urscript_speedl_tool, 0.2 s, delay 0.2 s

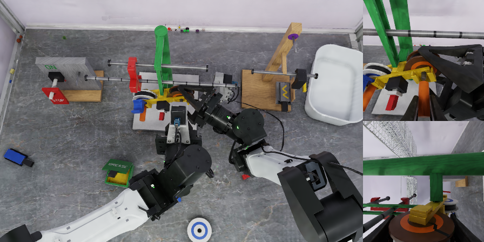R 1 649 299, -83 -9 54, -11 99 0, 64. L -3 647 236, 5 34 94, 100 -3 -4, 14. Camera 817, 0 94 33, 100 0 0

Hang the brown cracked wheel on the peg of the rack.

speedl(in_tool([0.000, 0.000, 0.000, 0.00, 0.00, 0.00]), a=5) # right
rq_move(97) # right
speedl(in_tool([-0.006, -0.004, -0.023, 0.00, 0.00, 0.01]), a=5) # left
rq_move(255) # left
